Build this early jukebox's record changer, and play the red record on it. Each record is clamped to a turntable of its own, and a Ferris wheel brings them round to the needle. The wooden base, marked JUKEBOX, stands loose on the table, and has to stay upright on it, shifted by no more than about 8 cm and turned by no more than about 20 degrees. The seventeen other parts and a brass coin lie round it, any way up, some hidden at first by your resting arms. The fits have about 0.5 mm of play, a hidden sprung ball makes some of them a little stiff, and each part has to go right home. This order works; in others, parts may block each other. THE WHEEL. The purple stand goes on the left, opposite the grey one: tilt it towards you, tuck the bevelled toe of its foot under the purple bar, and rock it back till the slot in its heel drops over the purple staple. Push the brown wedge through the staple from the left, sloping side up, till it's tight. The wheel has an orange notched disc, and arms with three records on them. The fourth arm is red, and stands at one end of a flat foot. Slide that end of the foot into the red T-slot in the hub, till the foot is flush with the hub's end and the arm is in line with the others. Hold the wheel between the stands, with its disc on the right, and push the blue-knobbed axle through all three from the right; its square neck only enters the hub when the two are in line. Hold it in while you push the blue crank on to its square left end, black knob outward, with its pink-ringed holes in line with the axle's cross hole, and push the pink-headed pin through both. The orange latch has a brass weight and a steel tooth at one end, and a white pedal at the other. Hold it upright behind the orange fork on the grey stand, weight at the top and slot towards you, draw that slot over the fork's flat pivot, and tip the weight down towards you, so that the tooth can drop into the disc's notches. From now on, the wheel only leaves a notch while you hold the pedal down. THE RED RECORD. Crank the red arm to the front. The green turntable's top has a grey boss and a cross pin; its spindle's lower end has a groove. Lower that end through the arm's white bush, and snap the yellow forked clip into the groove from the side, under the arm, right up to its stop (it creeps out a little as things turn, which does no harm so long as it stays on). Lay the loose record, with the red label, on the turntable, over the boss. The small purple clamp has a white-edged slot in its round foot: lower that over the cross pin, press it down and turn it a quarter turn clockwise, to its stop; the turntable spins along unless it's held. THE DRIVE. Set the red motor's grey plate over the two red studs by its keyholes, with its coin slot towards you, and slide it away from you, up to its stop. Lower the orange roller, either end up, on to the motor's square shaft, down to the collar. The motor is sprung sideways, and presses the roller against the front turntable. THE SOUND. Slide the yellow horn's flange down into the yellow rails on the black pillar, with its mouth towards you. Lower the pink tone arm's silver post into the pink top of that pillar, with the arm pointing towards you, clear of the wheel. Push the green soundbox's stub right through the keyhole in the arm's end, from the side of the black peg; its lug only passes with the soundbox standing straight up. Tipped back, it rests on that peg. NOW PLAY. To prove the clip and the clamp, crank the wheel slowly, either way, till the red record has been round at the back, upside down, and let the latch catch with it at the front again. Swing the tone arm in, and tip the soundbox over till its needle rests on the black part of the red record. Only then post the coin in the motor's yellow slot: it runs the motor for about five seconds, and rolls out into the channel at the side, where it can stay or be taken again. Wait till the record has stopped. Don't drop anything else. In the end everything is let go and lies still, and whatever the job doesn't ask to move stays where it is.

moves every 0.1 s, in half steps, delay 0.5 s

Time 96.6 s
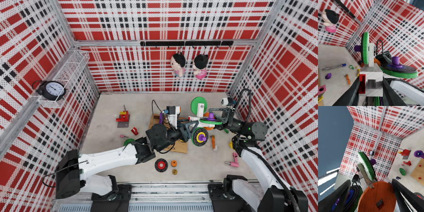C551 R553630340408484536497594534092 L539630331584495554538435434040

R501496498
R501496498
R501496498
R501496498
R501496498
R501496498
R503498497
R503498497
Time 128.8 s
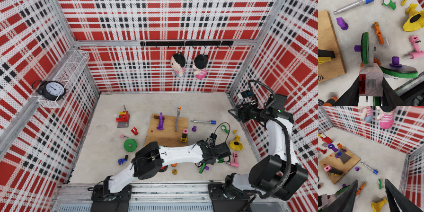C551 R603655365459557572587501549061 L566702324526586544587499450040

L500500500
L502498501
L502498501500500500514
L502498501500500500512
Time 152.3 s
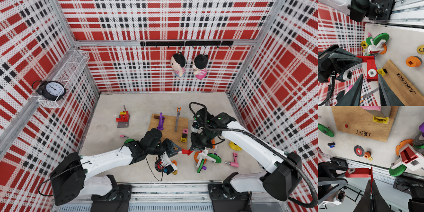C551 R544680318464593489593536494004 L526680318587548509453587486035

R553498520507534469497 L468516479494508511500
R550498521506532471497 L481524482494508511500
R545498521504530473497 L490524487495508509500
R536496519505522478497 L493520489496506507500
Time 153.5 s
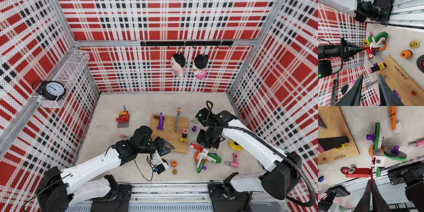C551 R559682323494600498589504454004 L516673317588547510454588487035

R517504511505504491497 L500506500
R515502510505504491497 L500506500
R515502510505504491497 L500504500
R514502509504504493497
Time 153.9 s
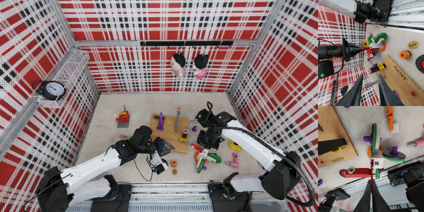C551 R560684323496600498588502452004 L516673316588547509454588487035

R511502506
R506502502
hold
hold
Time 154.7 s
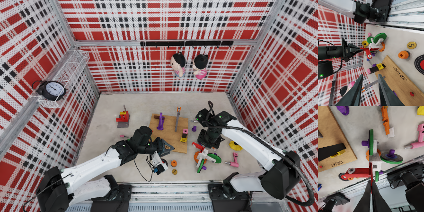C551 R562684324500600500587500450004 L515674316587548508453587487035

R496506499
R494510501
R494510501500502503497
R493510499
R492510501
R492510501500504503497
R492506501
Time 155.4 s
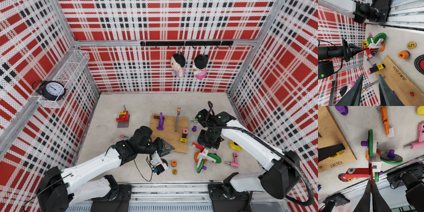C551 R562685324501600500586499449004 L515674316587548508453587487035

R493502499
R493500499
R494500498
R494500498
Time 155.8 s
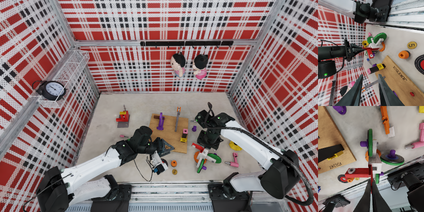C551 R562687324501600500586499448004 L516673316588548509454588487035

R494500498
R494500498
R497500497
hold
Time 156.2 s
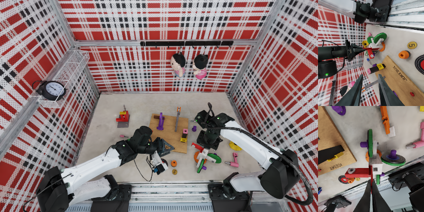C551 R562688325500600500585500447004 L516673316588548509454588487035

hold
R498502499
R500504500
R500506500
R500508500
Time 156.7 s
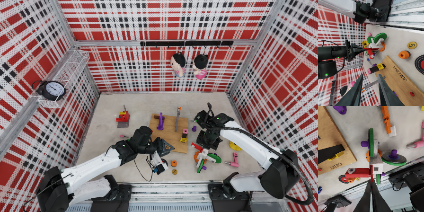C551 R561688324500600500585500447004 L516673316588548509454588486035

R500510500
R500512500
R501514498
R501514498
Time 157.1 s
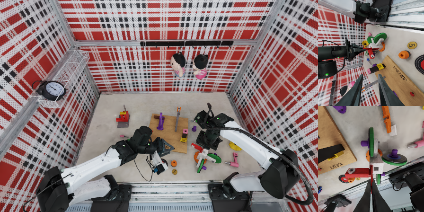C551 R561688324500600500585500447004 L516673316588548509454588486035

R501514498
R501514498
R501514498
R501514498
R501514498
R501514498
R501514498
R504514498
R507514498
R511516496
R512516495
R505516491
R500516490
R498516493
R497516497
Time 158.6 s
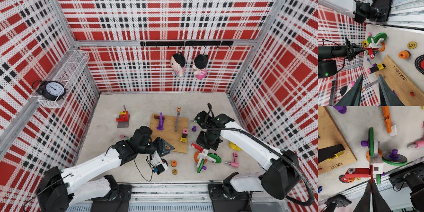C551 R561688324499600500585501447004 L516673316588548509454588486035

R500516500
R503516505
R506516505
R510516503
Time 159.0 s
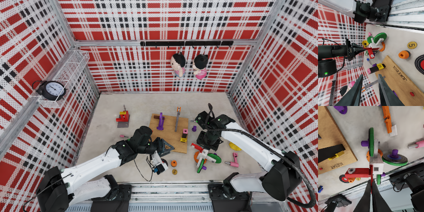C551 R561688324499600501585502447004 L516673316588548509454588486035

R506516499
R501516496
R503516497
R503516497
R504516498
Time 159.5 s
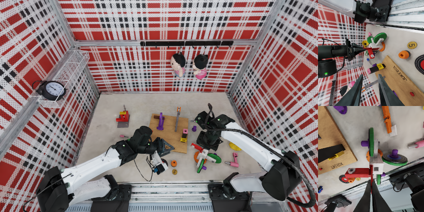C551 R561688324499600501585502447004 L516673316588548509454588486035

R504516498
R504516498
R504516498
R504516498
R504516498
R504510498
R504506498
R501502498
R500498500
R499492502
R499488502
R499488502
R499488502
R500488503
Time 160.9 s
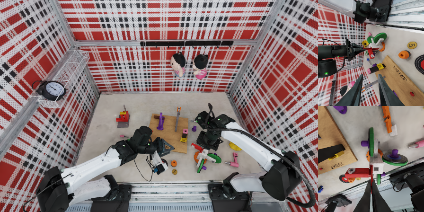C551 R561688324498600501585502447004 L516673316588548509454588486035

R500488503
R500490503
R500494503
hold
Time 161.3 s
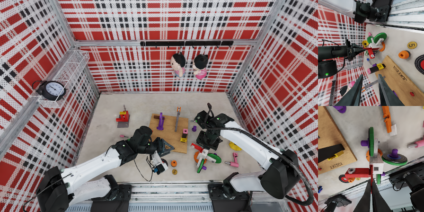C551 R561688324499600500585500447004 L516673316588548509454588486035

hold
hold
R502504504
R503508503
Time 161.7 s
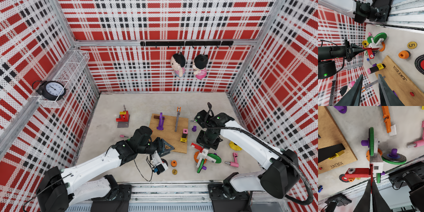C551 R561687324499600499585500447004 L516673316588548509454588486035

R503506503
R503506503
R503508503
R503506503
R503508503
R503506503
R503506500
R504506498
R504504498
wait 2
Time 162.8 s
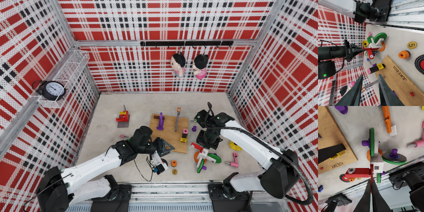C551 R561687325499600500585501447004 L516673316587548509454588486035

hold
R503500500
hold
hold
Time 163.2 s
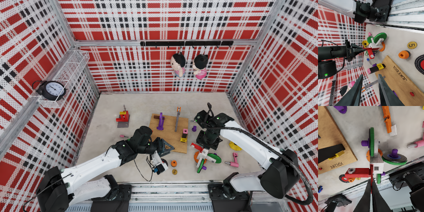C551 R561688324499600500585500447004 L516673316587548509454588486035

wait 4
R500500500
R500502500
R500504500
R499506502
R499506502
R499508502
R499508502
R499508502
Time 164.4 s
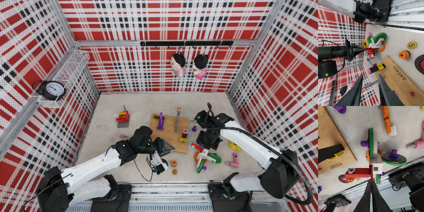C551 R561688324500600499585500448004 L516673316587548509454588486035

R499506502
hold
hold
hold
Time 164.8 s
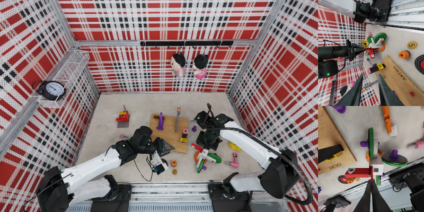C551 R561689324500600500585500448004 L516673316587548509454588486035

hold
R500508500
R497516500
R497522500
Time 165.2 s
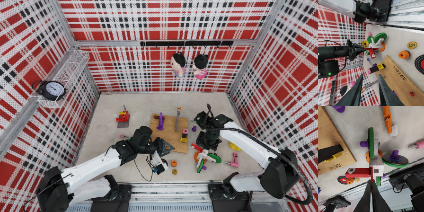C551 R561690324500600500585500448004 L516673316587548509454588486035

R497520500
R497518500
R494516501
R494518501
R494518501
R496514502
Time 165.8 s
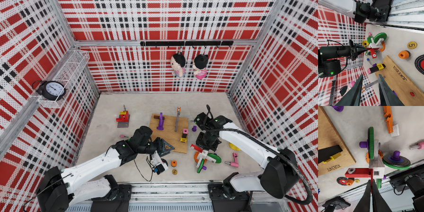C551 R561692324500600500585500447004 L516673316587548509454588486035

R496508502
R497504500
R496504499
R496504499
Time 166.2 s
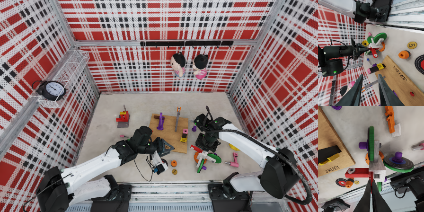C551 R561695324499600500585501447004 L516673316587548509454588486035

R496504499
R497504500
hold
hold
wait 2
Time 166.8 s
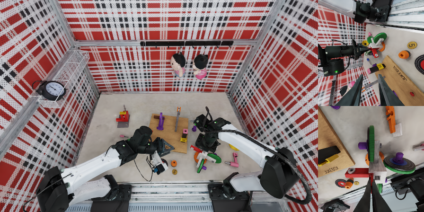C551 R561696324500600500585500447004 L516673316587548509454588486035

R498500499502500501514
R498500499502500501512
R498500499502500501509
hold
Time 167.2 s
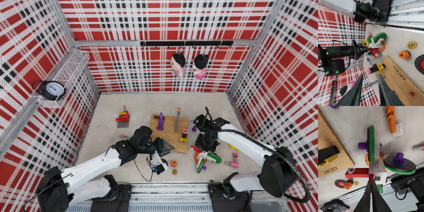C551 R561696325500600500585500447004 L516673316587548509454588486035

hold
hold
hold
hold
hold
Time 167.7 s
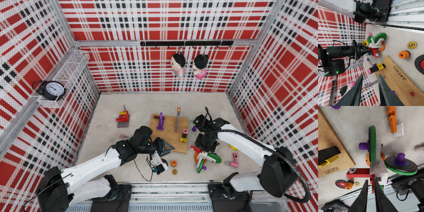C551 R561697325499600500585501447015 L516673316587548509454588486035

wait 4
R501480498
R501462498
R500446500500496500500
R497436503
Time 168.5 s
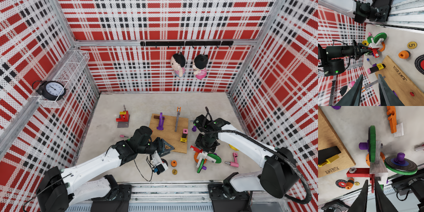C551 R561696325499600501585501447015 L516673316587548509454588486035

R499452502500484500500
R500470497497472497500
R500484497496476499500
R498490499498482499500
R497492503500490500500
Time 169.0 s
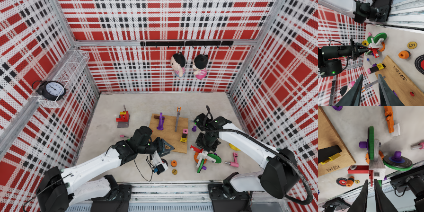C551 R561692325499600501585501447015 L516673316587548509454588486035

R496492505500492500500
R496492507
R496492507
R496494507
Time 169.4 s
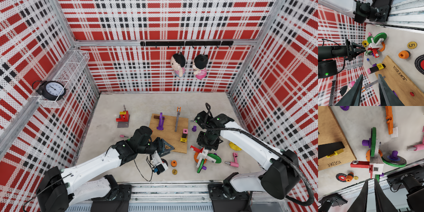C551 R561688324500600500589500454015 L516673316587548509454588486035

R497498503
hold
hold
hold
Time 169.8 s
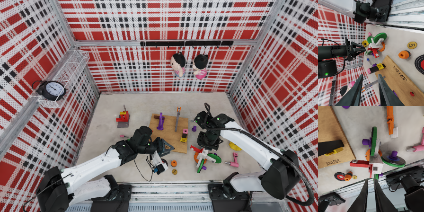C551 R561688324500600500590500457015 L516673316587548509454588486035

hold
hold
R500506500500502500485
R500512500500502500485
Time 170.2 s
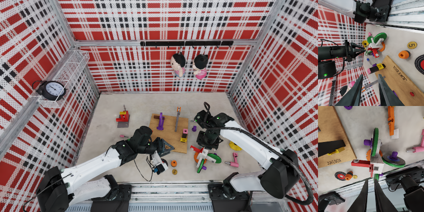C551 R561687324500600500591500458015 L516673316587548509454588486035

R500516500
R500522500
R501528498
R501530496
R501524496
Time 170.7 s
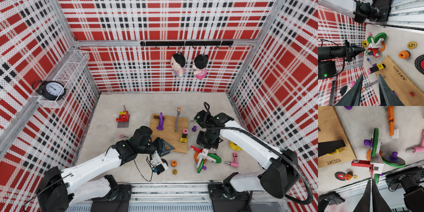C551 R561687324500600500591500458002 L516673316587548509454588486035

R503518497
R503514497
R503514497
R504514495
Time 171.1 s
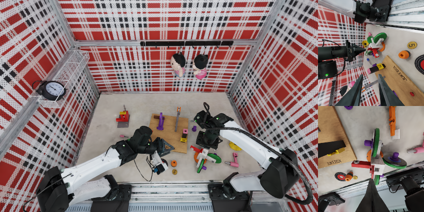C551 R561689325500600500591500458000 L516673316587548509454588486035

R504514495
R504510495
R501506498
hold
